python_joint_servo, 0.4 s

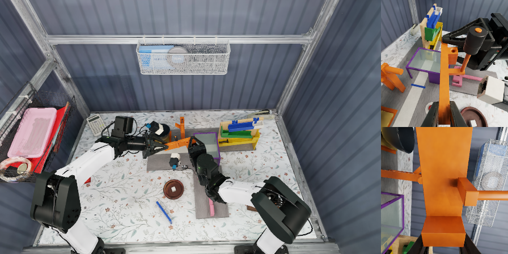R joints 43 94 41 48 29 -94, 386 -60 214, 97 23 -9, 6 12 99, 33. L joints -16 99 72 -21 53 37, 369 59 212, 18 -89 -42, -97 -23 7, 12. Camera -113 -45 925, 63 0 -78, -2 -100 -1
right.servo_j([0.743, 1.646, 0.716, 0.830, 0.504, -1.645])
right.gripper.move(0.033)
left.servo_j([-0.285, 1.733, 1.261, -0.366, 0.931, 0.652])
left.gripper.move(0.012)

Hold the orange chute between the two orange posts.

right.servo_j([0.747, 1.635, 0.706, 0.827, 0.510, -1.641])
right.gripper.move(0.053)
left.servo_j([-0.284, 1.730, 1.261, -0.363, 0.929, 0.659])
left.gripper.move(0.000)
